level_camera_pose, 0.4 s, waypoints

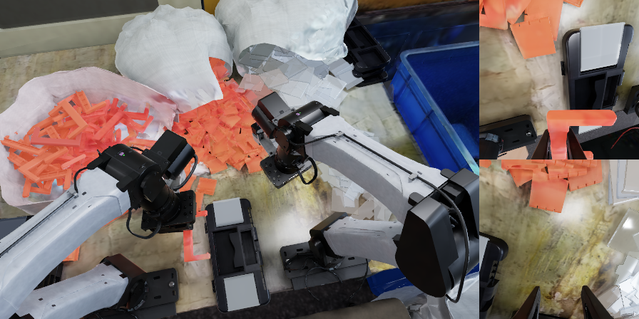R 98 645 327, -1 99 14, 84 -7 54, 43. L -117 630 199, 23 97 -6, 97 -22 8, 18. Camera 739, 0 87 50, 100 0 0
R524661332499599514584493554043 L471658300523597494597478508018

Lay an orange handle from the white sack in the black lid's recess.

R538660336493600500555504583042 L484665299524597499596477515004
